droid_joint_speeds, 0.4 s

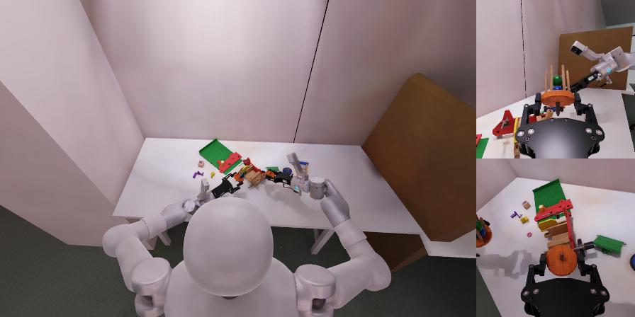R joints 43 53 -45 -90 73 36 16, 564 -165 139, 59 67 -45, 60 -73 -31, 52. L joints -56 41 93 -81 -73 -47 -19, 505 11 179, 47 -81 34, -87 -50 1, 53. Camera -122 -31 1109, 63 4 -78, 4 -100 -1

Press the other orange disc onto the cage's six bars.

[-0.05, -0.32, 0.42, -0.29, 0.77, 0.43, -0.79, 0.41, 0.00, 0.00, 0.00, 0.00, 0.00, 0.00, 0.00, 0.40]
